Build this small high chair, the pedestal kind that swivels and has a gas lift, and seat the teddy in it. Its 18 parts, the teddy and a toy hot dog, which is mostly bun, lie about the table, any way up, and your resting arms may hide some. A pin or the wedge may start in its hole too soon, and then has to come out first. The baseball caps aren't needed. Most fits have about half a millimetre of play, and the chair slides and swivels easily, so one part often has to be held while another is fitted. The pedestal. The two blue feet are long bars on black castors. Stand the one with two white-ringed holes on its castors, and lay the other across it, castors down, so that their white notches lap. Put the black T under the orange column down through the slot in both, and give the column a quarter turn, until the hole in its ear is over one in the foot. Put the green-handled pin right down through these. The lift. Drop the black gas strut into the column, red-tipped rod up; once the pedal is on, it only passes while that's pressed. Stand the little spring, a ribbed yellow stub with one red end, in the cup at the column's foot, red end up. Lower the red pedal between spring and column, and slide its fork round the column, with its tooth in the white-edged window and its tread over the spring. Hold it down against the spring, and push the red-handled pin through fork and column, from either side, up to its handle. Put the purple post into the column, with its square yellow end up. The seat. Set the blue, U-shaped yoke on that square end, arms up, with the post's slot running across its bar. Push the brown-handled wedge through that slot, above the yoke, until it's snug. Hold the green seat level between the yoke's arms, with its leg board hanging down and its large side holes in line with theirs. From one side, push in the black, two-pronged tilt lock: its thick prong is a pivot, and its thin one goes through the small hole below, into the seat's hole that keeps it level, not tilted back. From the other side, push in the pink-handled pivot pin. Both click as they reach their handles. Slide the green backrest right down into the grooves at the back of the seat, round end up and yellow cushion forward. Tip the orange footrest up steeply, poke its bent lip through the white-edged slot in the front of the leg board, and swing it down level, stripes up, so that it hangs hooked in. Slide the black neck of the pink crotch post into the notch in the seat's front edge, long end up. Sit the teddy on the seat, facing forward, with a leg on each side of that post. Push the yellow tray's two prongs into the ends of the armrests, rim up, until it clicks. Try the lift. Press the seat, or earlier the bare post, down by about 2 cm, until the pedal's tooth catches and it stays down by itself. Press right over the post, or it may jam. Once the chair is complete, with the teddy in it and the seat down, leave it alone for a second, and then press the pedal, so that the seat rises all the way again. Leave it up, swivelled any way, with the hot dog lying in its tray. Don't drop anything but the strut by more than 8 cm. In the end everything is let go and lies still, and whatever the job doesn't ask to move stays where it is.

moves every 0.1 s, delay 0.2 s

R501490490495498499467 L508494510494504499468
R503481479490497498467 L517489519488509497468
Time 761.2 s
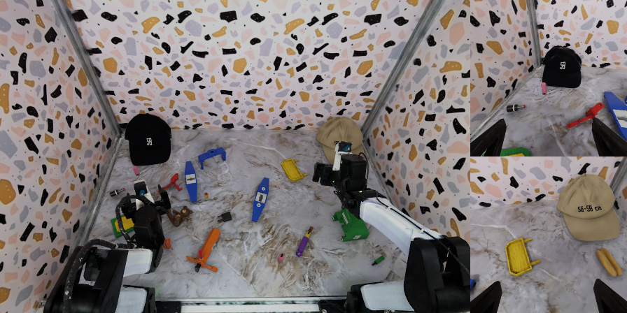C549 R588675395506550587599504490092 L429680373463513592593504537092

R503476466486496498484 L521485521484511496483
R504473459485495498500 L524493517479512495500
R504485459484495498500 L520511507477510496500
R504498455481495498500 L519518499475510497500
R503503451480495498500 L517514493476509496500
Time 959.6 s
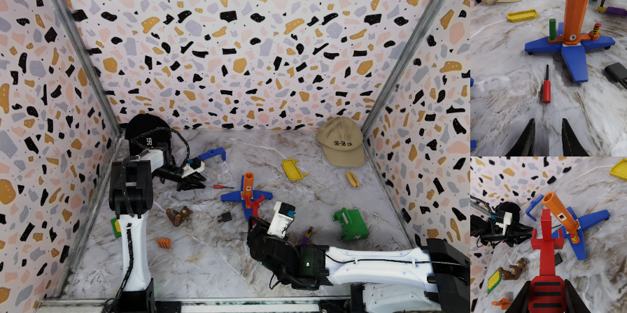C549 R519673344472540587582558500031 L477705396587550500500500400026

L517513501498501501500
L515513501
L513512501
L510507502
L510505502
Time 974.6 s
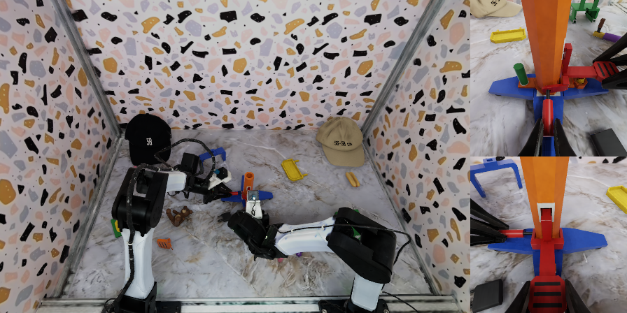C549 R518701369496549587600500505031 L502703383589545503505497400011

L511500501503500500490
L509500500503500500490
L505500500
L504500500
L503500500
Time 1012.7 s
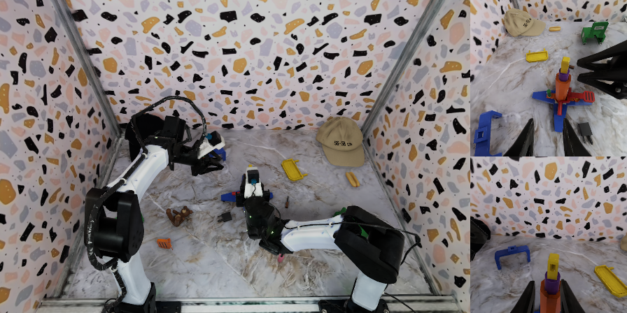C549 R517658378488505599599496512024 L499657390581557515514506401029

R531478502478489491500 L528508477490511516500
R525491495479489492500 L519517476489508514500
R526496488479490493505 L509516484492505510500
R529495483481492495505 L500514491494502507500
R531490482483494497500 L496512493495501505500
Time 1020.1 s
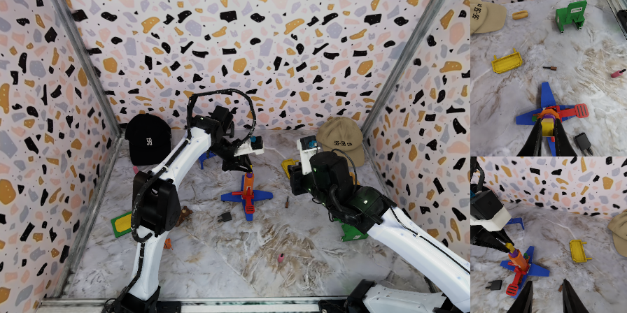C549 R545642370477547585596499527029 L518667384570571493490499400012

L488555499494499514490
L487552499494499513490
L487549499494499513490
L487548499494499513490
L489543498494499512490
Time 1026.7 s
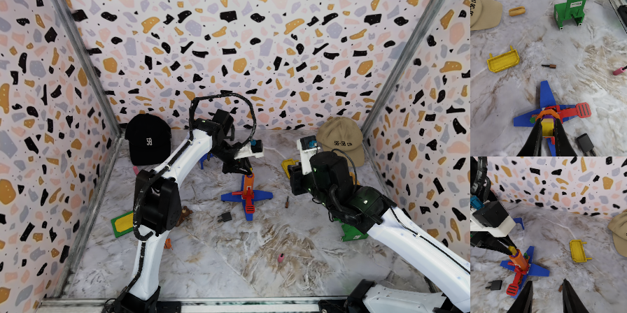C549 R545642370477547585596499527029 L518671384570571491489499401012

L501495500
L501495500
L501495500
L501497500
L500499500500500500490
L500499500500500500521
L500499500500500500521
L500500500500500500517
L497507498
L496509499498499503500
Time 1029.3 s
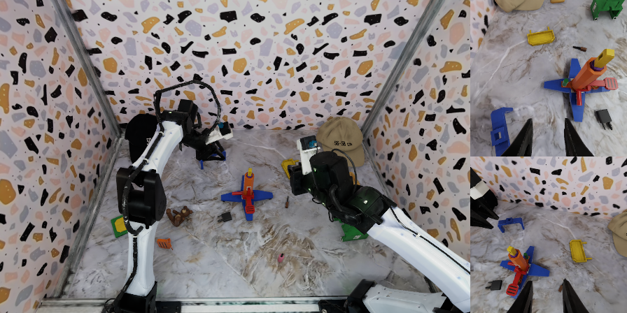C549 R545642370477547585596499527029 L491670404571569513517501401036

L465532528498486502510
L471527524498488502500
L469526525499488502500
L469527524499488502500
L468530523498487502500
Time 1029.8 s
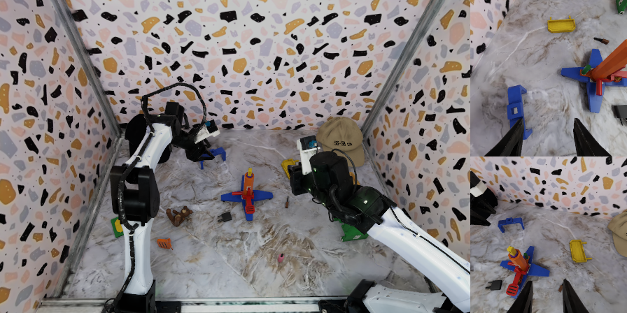C549 R545642370477547585596499527029 L482675411569569521528501404052

L469530521498488502500
L474529519498490502500
L480527516499492502500
L484526513499493502500
L485525511498494502500
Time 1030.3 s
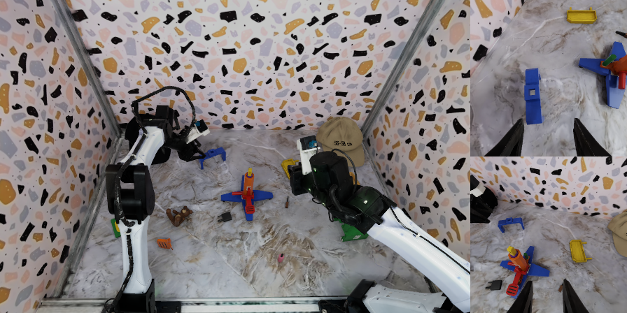C549 R545642370477547585596499527029 L474681417567569528538501408052

L485522511498494502500
L486521511498494502500
L486521509498494502500
L486522508498495502500
L486522508498495502500
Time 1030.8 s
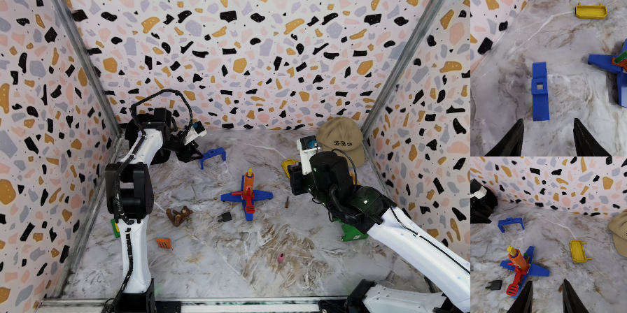C549 R545642370477547585596499527029 L472684419566569531541501409052

L488519507498495502500
L490518506498496502500
L491517505498496502500
L492515505498497502500
L492515504497497502500
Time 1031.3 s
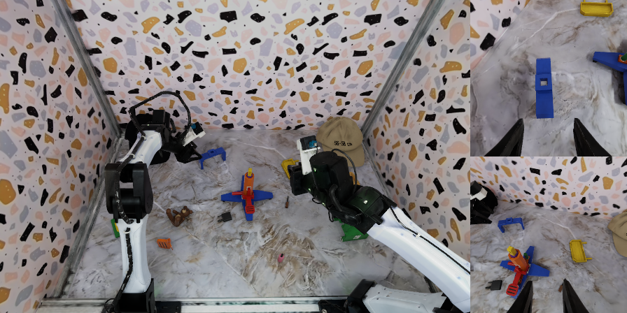C549 R545642370477547585596499527029 L470686420565569532543501410052

L492514504497497502500
L493512504498497502500
L494506503
L497500503
hold
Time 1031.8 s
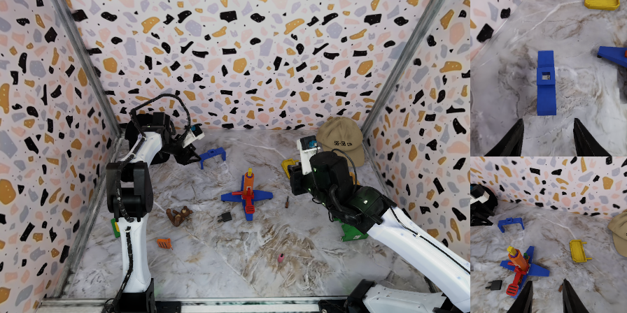C549 R545642370477547585596499527029 L468690421563571532545500411052

hold
hold
L509505503
L516510506
L516511506
L517514505
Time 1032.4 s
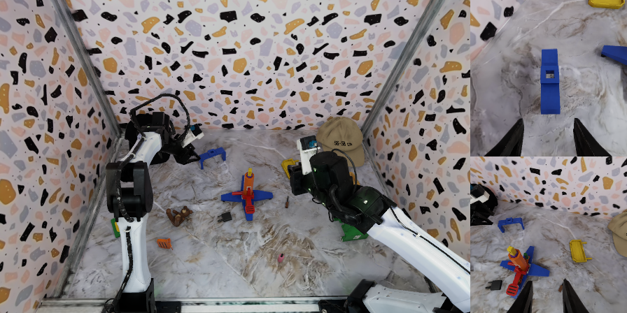C549 R545642370477547585596499527029 L468690422562571533547501412052

L517513505499501500500
L515512505
L513510505
L510505505
L509502505
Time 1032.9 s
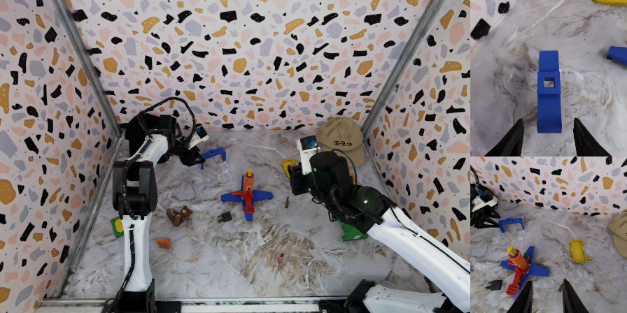C549 R545642370477547585596499527029 L473696423562572532546499411052

L509501505
L511503505
L512504505
L510503504
L508500503
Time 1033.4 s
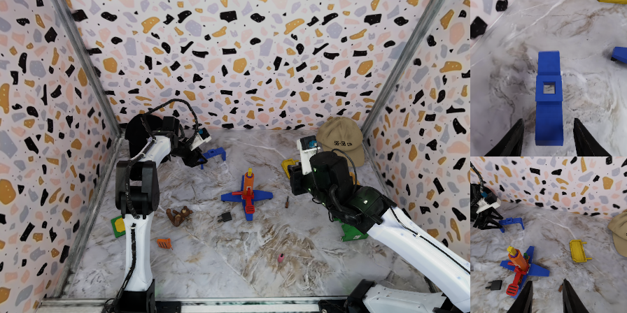C549 R545642370477547585596499527029 L475698424562572532547499412052

L505497503
L505496503
L505497502
L505497502
L504497502
L503498501
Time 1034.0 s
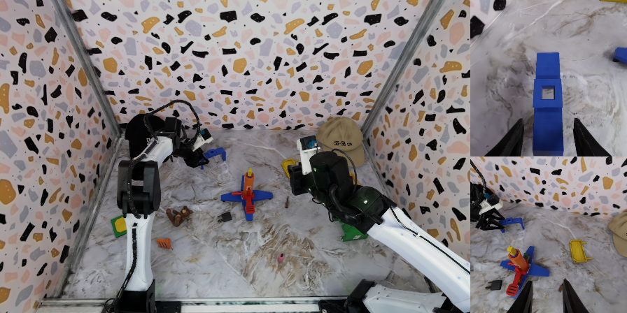C549 R545642370477547585596499527029 L476699425562571532546499411052

hold
hold
hold
L500501500499501500463
L500501500499501500463
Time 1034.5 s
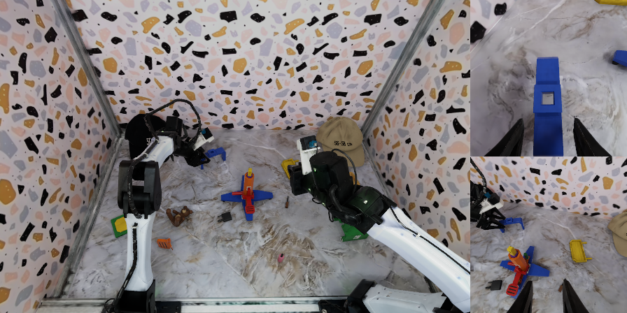C549 R545642370477547585596499527029 L477698425562571532546500411052

L500501499499501500481
L500501497499501500488
L500501497499501500488
L500501497499501500488
L500501497
L500501497
L500501497
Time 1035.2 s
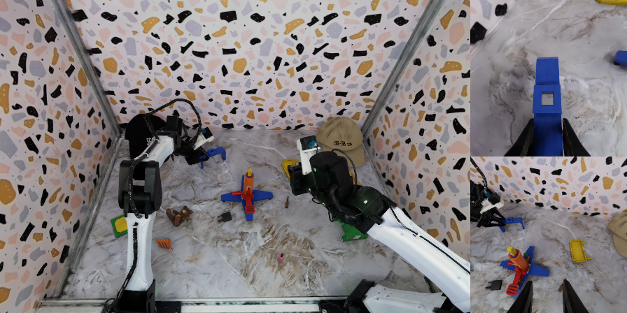C549 R545642370477547585596499527029 L477698426562571532545501411028

L500501497
L500501497
L500501498
L500501498
L500501498
L500501498
L500501498
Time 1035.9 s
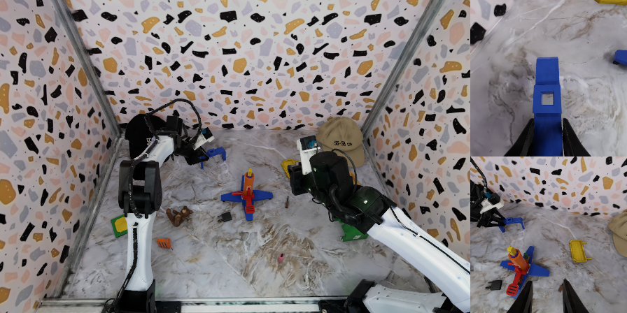C549 R545642370477547585596499527029 L477698426563571532545501411028

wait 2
R492503511496498507513 L500488500
R484506522492497514513 L501475500501500500490
R477506531490495520507 L508471512510503500490
R471500533490494525500 L515470527521506500490
R470494532492492528500 L522469538529508499490
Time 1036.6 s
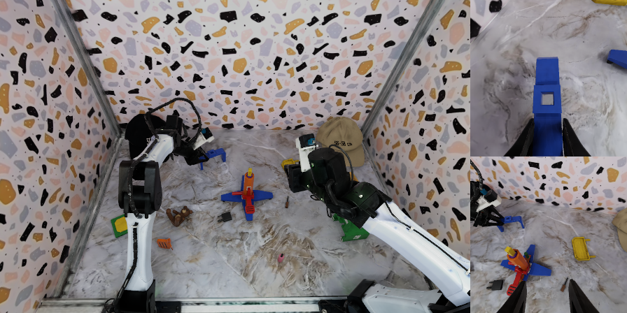C549 R544648377473554580596509526042 L477697424563572529544498410028

R471490533492492530500 L526470544535509499490
R474491533492492530500 L528472545537510498490
R475491533491491530500 L527474543538510498490
R478492532491491529500 L527474539538510497490
R480491532491490529500 L527474535538510497490
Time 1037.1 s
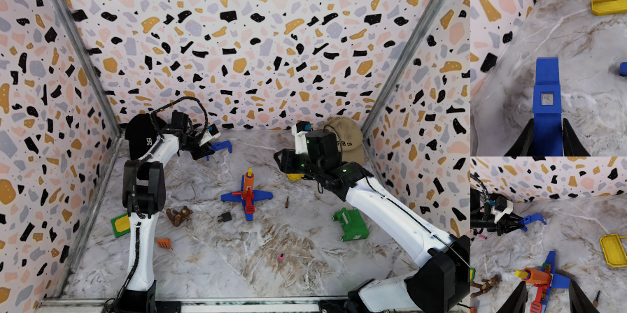C549 R538652391453553571587542526042 L486692434567562542536523409028

R484492532492490529500 L528473532538510497490
R487492531492490529500 L529471529539510498490
R492494530491489528500 L529468525539510498490
R495493529491488528500 L529466521539509498490
R499495527491488527500 L528464518540509497490
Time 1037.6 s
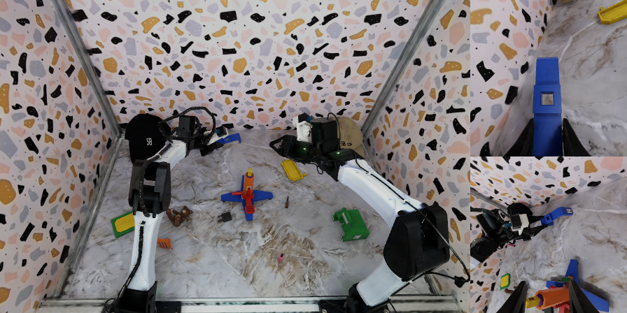C549 R537656406434545560567571520042 L495691440573545551527551418028

R501497525491487527500 L527463514540509497490
R503502523491486526500 L526463510540508497490
R506505522491485526500 L525462506540508497490
R501512519492485524500 L524461502540507497490
R495517517493486522500 L524460499541507496490
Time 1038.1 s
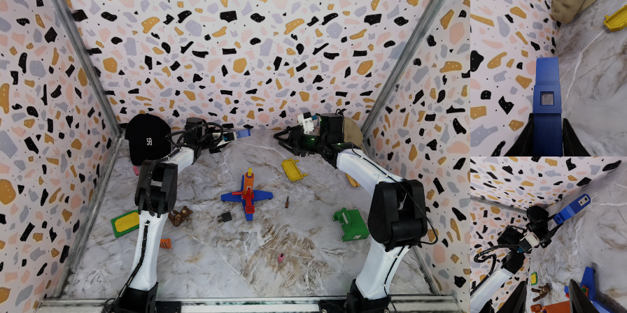C549 R542662417419532549543589513042 L503687443579528555521572434028

R490508508497488516500 L516465499533505497490
R490496502501491510500 L516465496533505497490
R492483498504494506500 L516464492534504496490
R493481498505495504500 L518464487537504496490
R495485499504496502500 L520466482538505496490
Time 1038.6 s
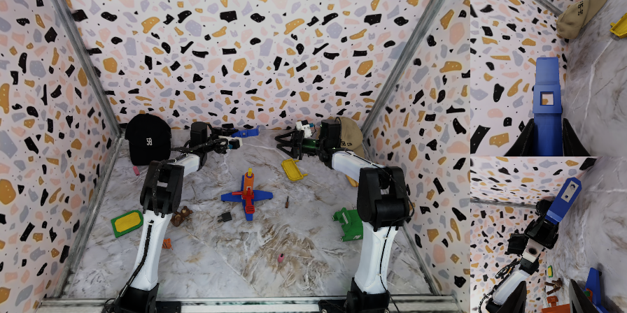C549 R542670421410520539525597507042 L511682441584507554518589459028

R496487499504497502500 L518466479538505496490
R497490499503498501500 L514465479536503495490
R498496499 L509466481532502495490
R499498499 L504470486525500495490
L503473488522500495490
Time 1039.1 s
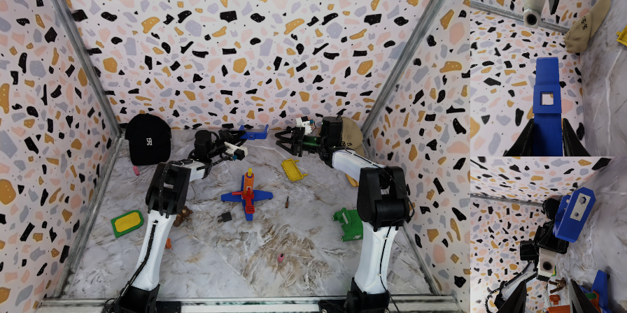C549 R542666421409517538523597511042 L517678435588491547519597485028

L502476488520499496490
L503479488519499496490
L503481487518499496490
L503481487518500496490
L503482487517499496490
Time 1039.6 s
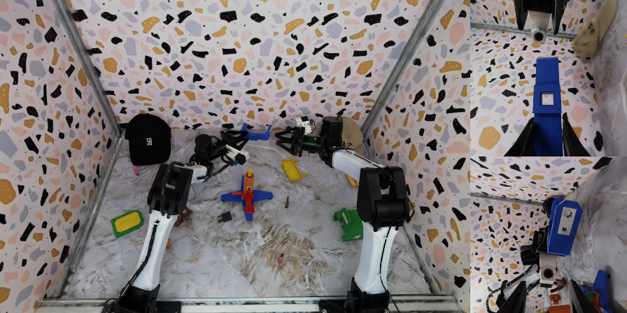C549 R542666421409517538523597511042 L519675431589484543520598496028

L502483490516499496490
L500484492513498496490
L499485495511498496490
L498484496510498496490
L498485496509498496490
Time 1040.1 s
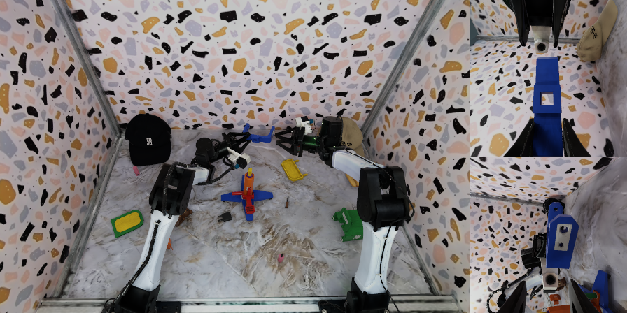C549 R542666421409517538523597511042 L520675429589480540521598503028

L498486497509498496490
L498487497508498497490
L499489498506498497490
L499490499505498498490
L499493500503498498490
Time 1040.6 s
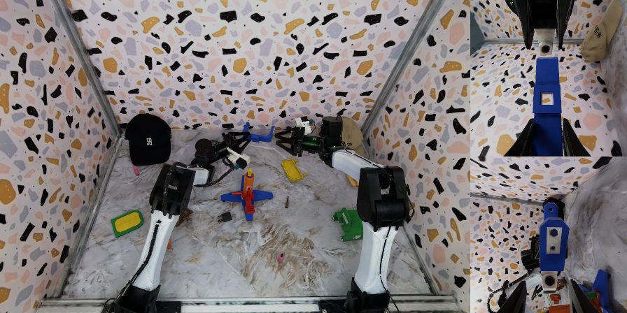C549 R542666421409518538523597510042 L520672428589475539523597509028

L499497501
L499499501
hold
hold
hold
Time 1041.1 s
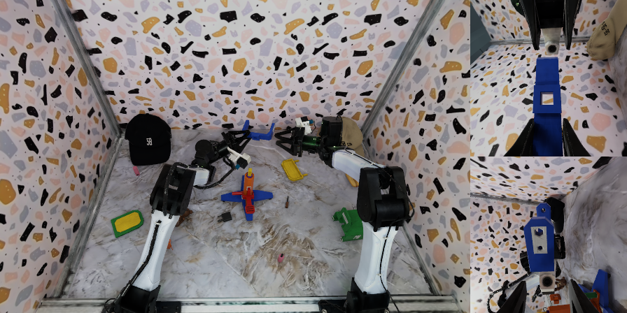C549 R542666421409518538523597510042 L520670428588473540524596512028

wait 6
R489500503
R481500505
R480501505
R481506506
R487511508497501501500
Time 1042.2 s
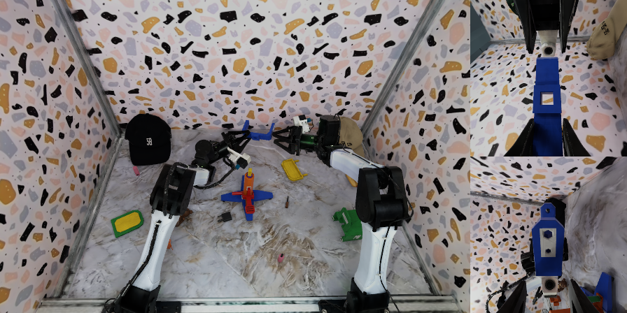C549 R536663421409517537524596514042 L520671428587473541524596512028

R486514509497500501500
R484515508497499501500 L502501498
R485519506497499501500 L502501497
R485521504496498501500 L504501496500503501490
R483521503496498501500 L506501495500503501490
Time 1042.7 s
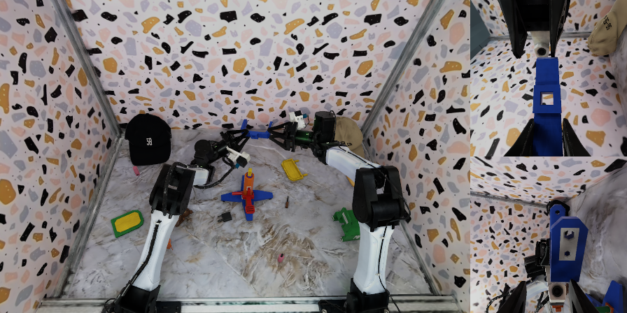C549 R534662424410517539524596514042 L518671430586473543524596512028

R481521503497497501500 L506500495500503501490
R479521503497497501500 L506500494501503501490
R480520502498496501500 L507499494501503501490
R482520501498496501500 L508498493501504501490
R483519500498497501500 L509498493502504501490
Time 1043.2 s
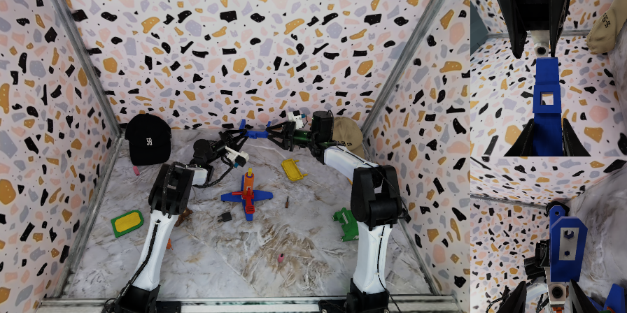C549 R533662425410517540524596513042 L517671431586474545524596511028

R483519500498497501500 L509498492502504500490
R483519500498497501500 L509498493502504500490
R483519500498496501500 L508497493502504500490
R484518499498497500500 L508497493502504500490
R484516498499497500500 L509494492503504500490
R485515498499497500500 L509493491503504500490
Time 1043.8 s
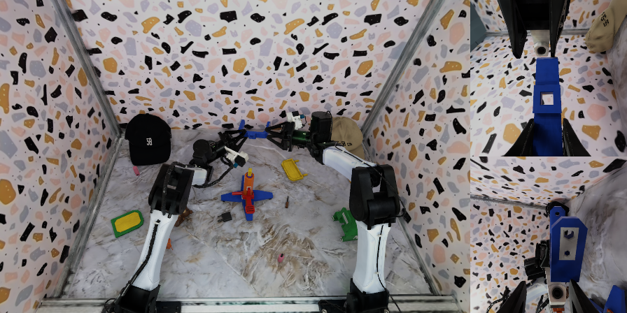C549 R533664425410517540523597512042 L516673431585475545524597510028

R485514498499497500500 L509493491503504500490
R485515498499497500500 L509493492503504500490
R485515498499497500500 L509493491503504500490
R485515498499497500500 L509493491503504500490
R485515498499497500500 L509493491503504500490
R485515498499497500500 L509493492503504500490
R485515498499497500500 L509493492503504500490
R485515498499497500500 L509493491503504500490
R500500500500500500500 L509493491503504500490
L509493491503504500490
L509493491503504500490
L509493491503504500490
R506510490506499495488 L509493492503504500490
R513519481513498491488 L509493492503504500490
R517523471518497487493 L508494493503504500490
R517522466521496485500 L503494497
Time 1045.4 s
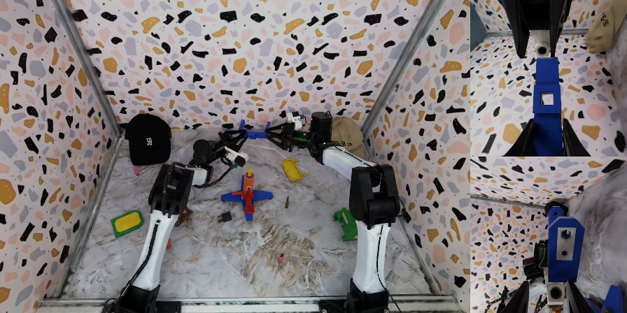C549 R535665424410518540526595515030 L518673430587475543523597510028

R515521465522495484500 L495493503502498499490
R514520465522495484500 L488492509501495498490
R515516464522495484500 L484492515500492497490
R518512465521496484500 L480494519499490497490
R521503467522497485500 L476496523497489498490
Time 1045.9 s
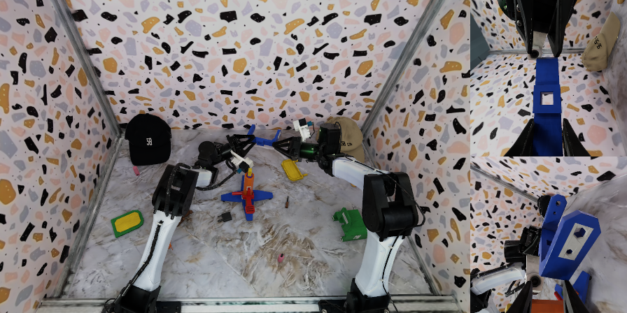C549 R539669411412523541541581542030 L526672422592475531523597511028

R522498469523498485500 L477499522497489498490
R522497470522499485500 L481500519497491498490
R524498472521501485500 L488500513497493499490
R525497473520502485500 L497501506497497499490
R525496474520502485500 L502501501
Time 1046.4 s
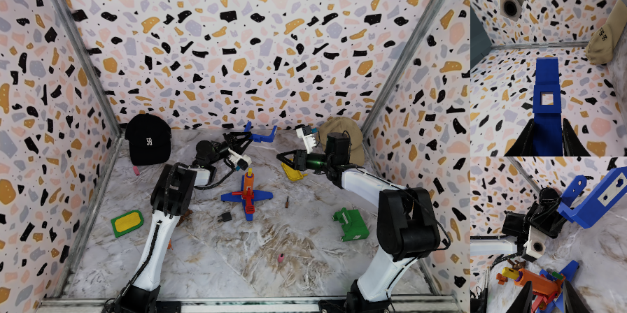C549 R543665398414525544550556567030 L520671428588473539524596512028

R524493475520503485500 L503500499
R524492476519503485500 L502499498
R523490476518504486500 L502499498
R523489477518505486500 L501499498
R522493477516507487500 L501499498
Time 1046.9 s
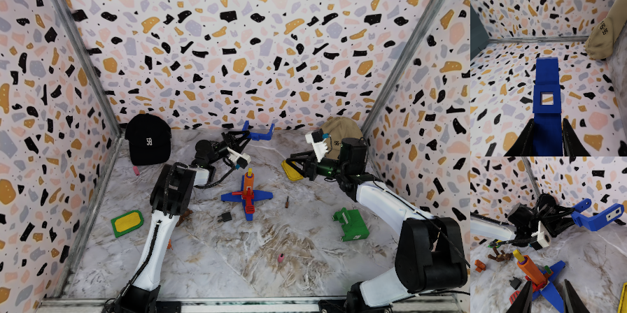C549 R548655388418524552557522579030 L520672429587474541524596511028

R522496478515508488500
R518506486508506492500 L501499498
R515513495502505495500 L500499499
R512519501496504497500
R510521502494504498500
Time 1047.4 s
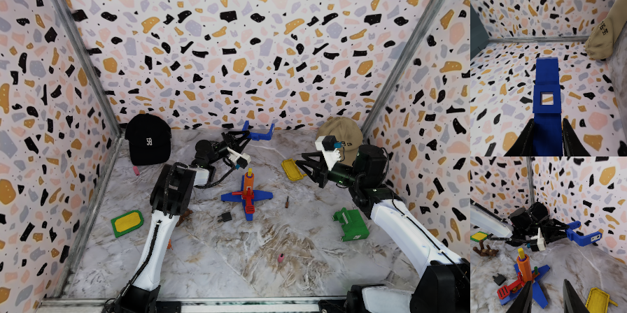C549 R552646380423519561561495579030 L520672429587474541524596510028

R509520501494503499500 L501499498
R509520501494503500500 L501499498
R507517500494503500500
R504512500496502500500
R502505500
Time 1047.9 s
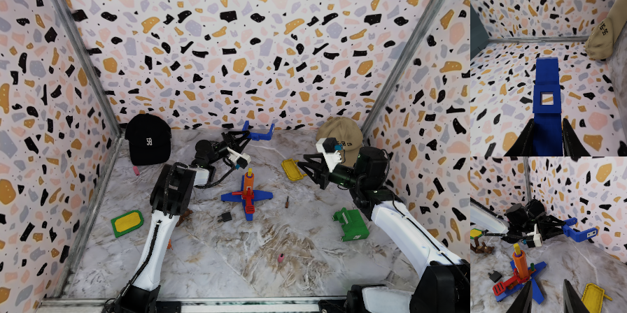C549 R554650380425522563563496577030 L520672429588474541524597510028

R501503501
hold
hold
hold
hold
hold
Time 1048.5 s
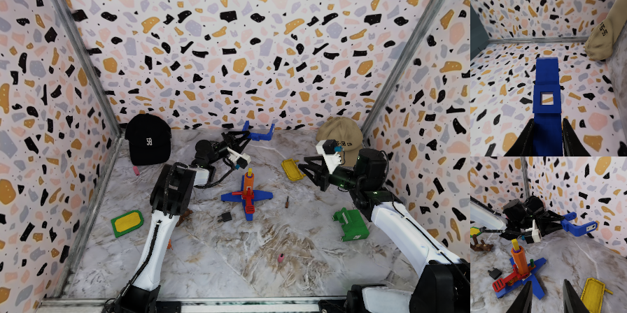C549 R555651380426523563564497577030 L520672428588474540524597510028

hold
R497497508494499506513 L500500501500499501490
R495495516488499511513
R493492523483499515507
R491482525483498517500 L500502502
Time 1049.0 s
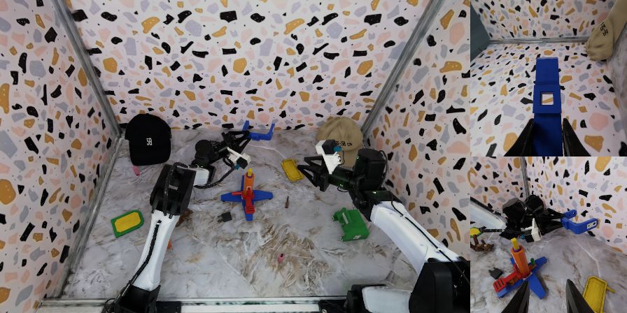C549 R554655382425525562565505576042 L520671428588473540524596511028

R489479523483498518500 L501504502
R489482522482497519500 L500504502
R489487522480497519500 L500503502
R489489522480497519500 L500502502
R489489523481497518500 L500502501
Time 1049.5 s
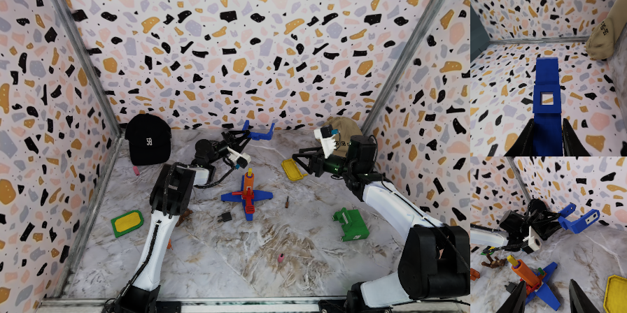C549 R552654393421525556562537570042 L520671428588474540523597511028

R489488523481497518500
R487489523481497518500
R486490522481496517500
R485493522481496517500
R486494522481496516500
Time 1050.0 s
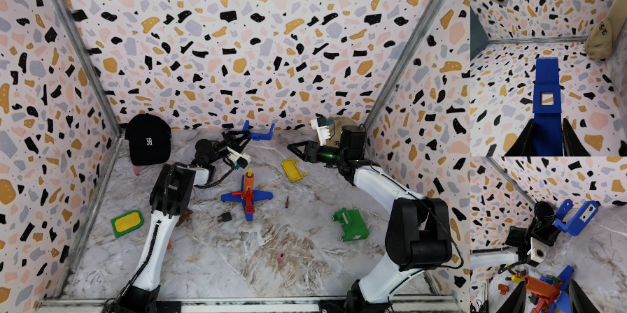C549 R550657404417524550551568553042 L520671428588475540523597511028

R486497522480496516500
R486498522480496516500
R485500521481495515500
R485500518483495514500
R485497513487495511500
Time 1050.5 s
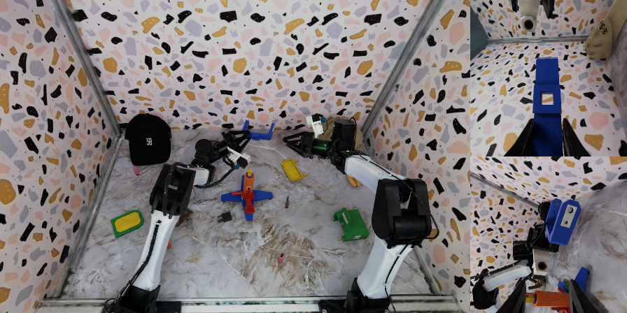C549 R548662414413522544537588529042 L520671429588474541523597511028

R485495508491495509500
R485493506495495507500
R486493506497495506500
R487494506498496505500
R487494505499496504500
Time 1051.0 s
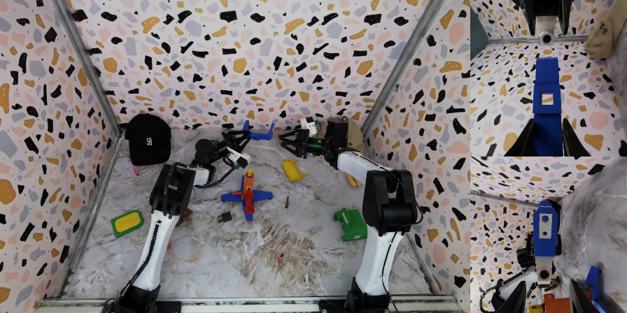C549 R545666419411520540527595513042 L520671429588474541523597511028

R488493505500496504500
R488493505500496504500
R489493505501496504500
R490491503502496503500
R490489501503496502500
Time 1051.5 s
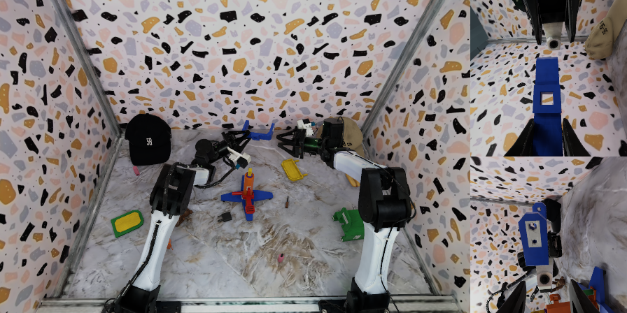C549 R543669421410519539523597506042 L520671429588474541523597511028

R491487500505496502500
R492487500505496502500
R492488500505496501500
R492489500505496501500
R493491500504497501500
